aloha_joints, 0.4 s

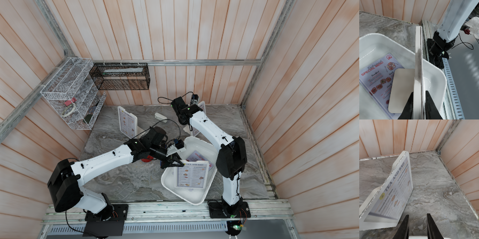R joints 33 110 106 -60 50 38, 437 -177 240, 64 -49 -59, -41 -87 28, 24. L joints -49 87 65 -24 45 16, 165 -68 207, -21 -83 -52, -96 7 29, 15. Camera -119 -61 883, 63 0 -77, -2 -100 -1
[-0.862, 1.520, 1.132, -0.417, 0.781, 0.285, 0.16, 0.575, 1.924, 1.843, -1.054, 0.876, 0.666, 0.25]

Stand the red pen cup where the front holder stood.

[-0.837, 1.484, 1.125, -0.509, 0.765, 0.302, 0.48, 0.633, 1.956, 1.892, -1.171, 0.846, 0.665, 0.79]
